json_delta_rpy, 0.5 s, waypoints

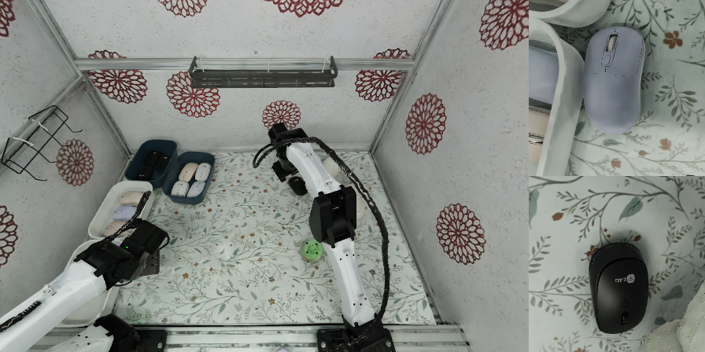R 520 -170 122, 33 -21 -92, 38 -86 33, 68. L 192 302 113, 37 38 -85, 24 -92 -31, 67. Camera -59 -62 796, 64 0 -77, -1 -100 0

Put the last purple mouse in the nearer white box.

{"right": {"position": {"x": -6.2, "y": -4.4, "z": -9.0}, "rotation": {"roll": -1.9, "pitch": 2.2, "yaw": 0.0}}, "left": {"position": {"x": 10.2, "y": -0.5, "z": 3.4}, "rotation": {"roll": 0.7, "pitch": -2.7, "yaw": -1.2}, "grip": 0.72}}
